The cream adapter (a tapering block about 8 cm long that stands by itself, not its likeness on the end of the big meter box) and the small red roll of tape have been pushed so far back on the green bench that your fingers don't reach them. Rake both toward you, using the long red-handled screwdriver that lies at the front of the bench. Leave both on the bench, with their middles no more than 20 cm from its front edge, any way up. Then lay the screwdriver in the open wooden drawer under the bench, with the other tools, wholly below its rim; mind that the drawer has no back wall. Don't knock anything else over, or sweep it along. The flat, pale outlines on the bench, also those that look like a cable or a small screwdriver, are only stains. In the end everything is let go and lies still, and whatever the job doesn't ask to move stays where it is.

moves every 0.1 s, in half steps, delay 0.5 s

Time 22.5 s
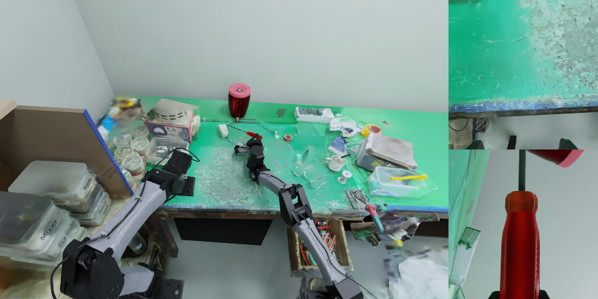C547 R552691451519495598461408503025 L468673358503587549600499494054

R427514497494432494490
R423516488493430496490
R423516481493430496490
R430518473493430496490
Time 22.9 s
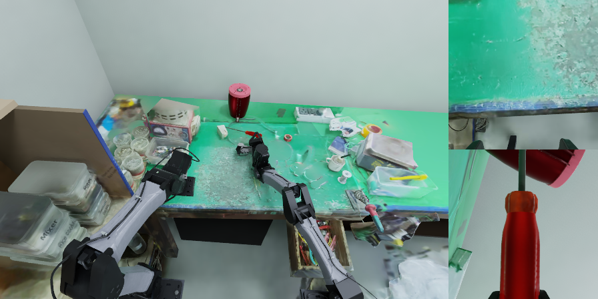C547 R553691456502494600460409495025 L468673358503587549600499494054

R434520469493430496490
R446520462490432496490
R452520459490432496490
R459522452490432496490
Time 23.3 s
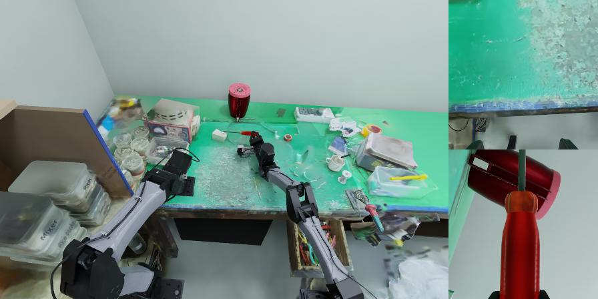C547 R546691456475493597462409483025 L468673358503587549600499494054

R462522446489432495490
R468524441488432497490
R473524437488434497490
R480524434486434496490
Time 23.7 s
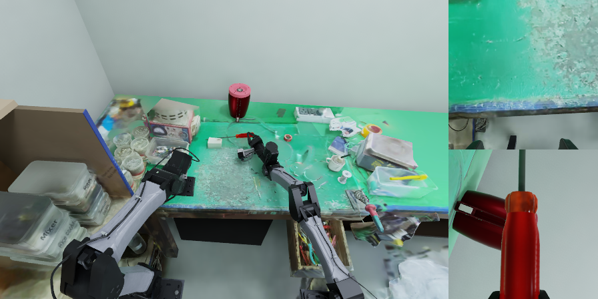C547 R540691453452493587466409474025 L468673358503587549600499494054

R486524431486436496490
R494526426484436495490
R501530426484440495490
R508530425483442494490
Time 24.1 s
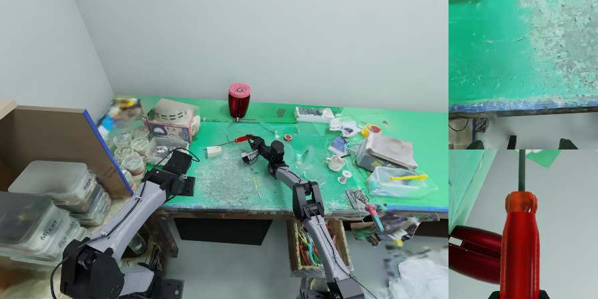C547 R538691447428494569475409466025 L468673358503587549600499494054

R514530424483442494490
R521530428483446494490
R525528429480448495490
R527508441483458494490
